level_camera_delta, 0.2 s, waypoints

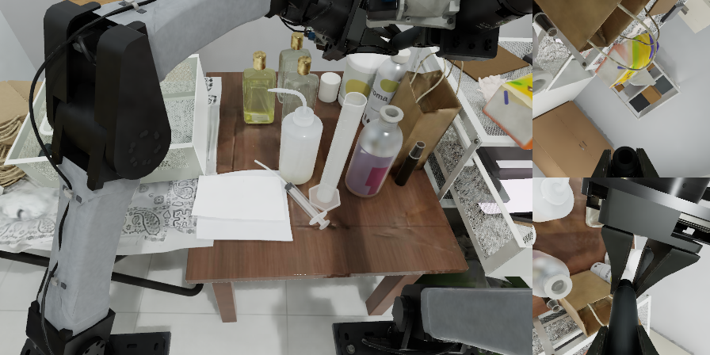R 210 221 419, -15 71 69, 2 -70 72, 22. L 194 261 463, 94 33 -10, 30 -65 69, 21. Camera 554, 2 78 62, 100 -2 0

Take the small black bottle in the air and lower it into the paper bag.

R500492498501498500490 L500500500500500500522
